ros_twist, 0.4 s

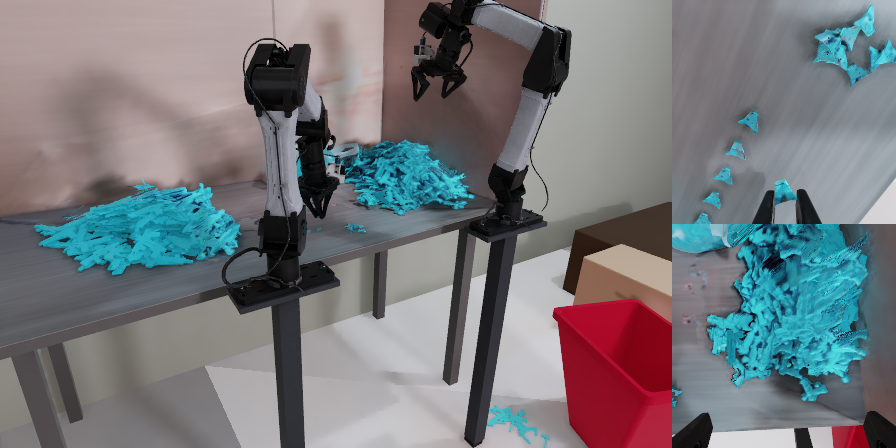R 272 -258 312, 44 -1 -90, -1 -100 0, 95. L 203 126 63, 5 -14 -99, -89 -45 2, 15. Camera -767 620 505, 80 -45 -40, -49 -87 0

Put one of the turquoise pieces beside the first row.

right_twist: {linear: {x: 0.000, y: 0.000, z: 0.000}, angular: {x: 0.00, y: 0.00, z: 0.00}}
right_gripper: {position: 0.095}
left_twist: {linear: {x: 0.030, y: 0.184, z: -0.032}, angular: {x: 0.27, y: -0.24, z: -1.33}}
left_gripper: {position: 0.013}
